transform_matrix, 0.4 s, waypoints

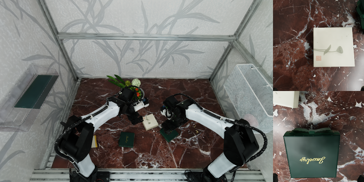R 259 -146 89, 6 2 -100, 55 -84 1, 94. L 330 55 122, 23 -52 -82, -92 -39 -1, 95. Camera -114 75 885, 63 -1 -77, 0 -100 1
right matrix: 0.835 0.547 0.060 0.259 0.546 -0.837 0.024 -0.146 0.064 0.013 -0.998 0.089; gripper: 0.094
left matrix: 0.319 -0.919 0.233 0.330 -0.757 -0.395 -0.520 0.055 0.570 -0.011 -0.822 0.122; gripper: 0.095

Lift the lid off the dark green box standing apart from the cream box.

right matrix: 0.816 0.576 0.056 0.257 0.575 -0.818 0.034 -0.140 0.065 0.005 -0.998 0.070; gripper: 0.095
left matrix: 0.327 -0.922 0.210 0.318 -0.766 -0.388 -0.512 0.089 0.553 0.006 -0.833 0.121
